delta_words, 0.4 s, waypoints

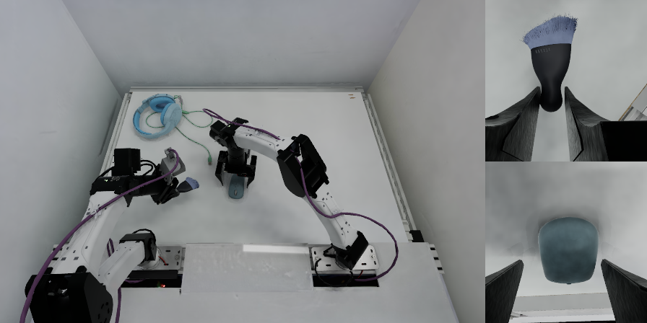R -28 833 377, -1 99 -11, 99 0 -13, 88. L -221 743 308, 59 71 38, 56 -2 -83, 25. Camera 856, 0 87 49, 100 0 0

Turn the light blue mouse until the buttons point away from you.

R right 6 down 2 near 3 tipnear 1 tipright 1 L left 19 down 2 away 8 tipaway 1 ccw 21 close 25
